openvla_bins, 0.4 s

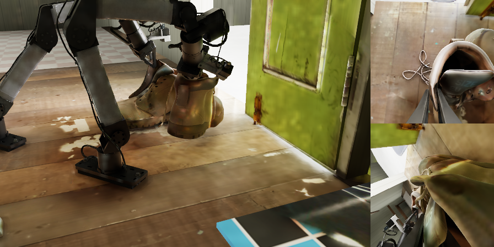R 26 -147 1076, 6 40 91, -34 87 -36, 22. L -121 -219 1309, 40 71 57, 46 38 -80, 15. Camera 493, 0 -93 -38

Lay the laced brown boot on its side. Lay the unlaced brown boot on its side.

130 125 131 128 127 127 0 127 127 127 128 128 128 0
